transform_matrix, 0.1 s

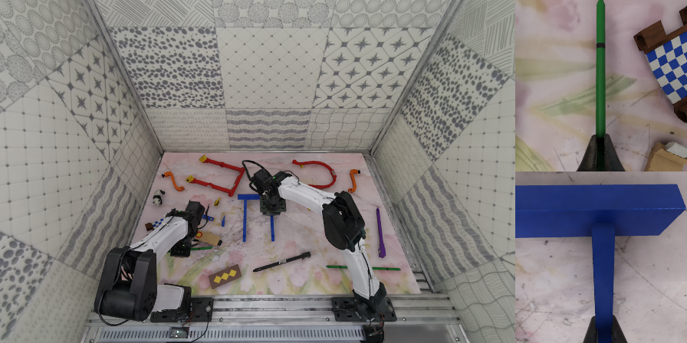R 344 -8 43, 11 0 -99, 1 -100 0, 12. L 186 356 48, 0 44 -90, 100 6 3, 8. Camera -118 57 881, 64 -1 -77, 0 -100 0
right matrix: 0.994 0.010 0.111 0.344 0.010 -1.000 0.003 -0.008 0.111 -0.002 -0.994 0.043; gripper: 0.012
left matrix: -0.067 0.998 0.000 0.186 0.894 0.060 0.445 0.356 0.444 0.030 -0.896 0.048; gripper: 0.008

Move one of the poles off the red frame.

right matrix: 0.993 0.007 0.115 0.345 0.006 -1.000 0.004 -0.009 0.115 -0.003 -0.993 0.045; gripper: 0.000
left matrix: -0.094 0.994 -0.063 0.168 0.860 0.113 0.497 0.368 0.501 -0.008 -0.865 0.045; gripper: 0.000
